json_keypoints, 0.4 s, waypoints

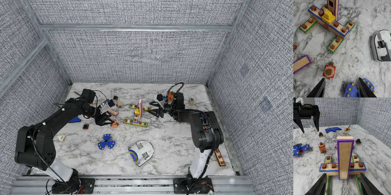R 402 -88 138, 24 95 -20, 97 -25 1, 53. L 322 145 133, 15 -62 -77, -91 -39 13, 53. Camera -128 -60 869, 64 -1 -77, 0 -100 1
{"right": {"points": [372.5, -202.1, 162.0, 366.2, -79.2, 137.6, 437.2, -97.2, 138.4]}, "left": {"points": [303.9, 219.6, 225.6, 288.4, 131.3, 137.9, 355.0, 159.5, 128.1]}}

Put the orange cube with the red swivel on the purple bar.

{"right": {"points": [371.9, -202.2, 161.2, 365.3, -79.2, 136.7, 436.7, -97.4, 137.2]}, "left": {"points": [316.3, 290.8, 121.8, 300.4, 180.6, 63.9, 372.2, 196.0, 61.4]}}
